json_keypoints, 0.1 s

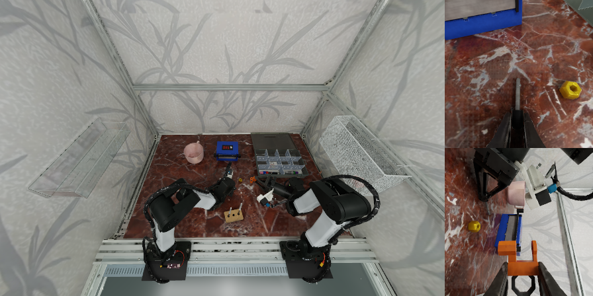R 302 -123 105, 51 86 -9, 4 8 100, 29. L 333 23 13, 74 -29 -61, -36 -93 0, 13. Camera -45 55 798, 63 1 -77, 0 -100 -1
{"right": {"points": [241.1, -226.3, 116.4, 300.7, -125.3, 81.3, 302.9, -121.5, 129.6]}, "left": {"points": [244.3, 57.8, 85.9, 327.5, 8.0, 13.3, 339.2, 38.7, 13.1]}}

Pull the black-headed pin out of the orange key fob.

{"right": {"points": [241.2, -226.4, 116.3, 301.5, -124.3, 95.5, 302.4, -122.7, 115.4]}, "left": {"points": [245.1, 58.0, 88.1, 323.6, -2.0, 14.4, 343.5, 49.9, 14.4]}}
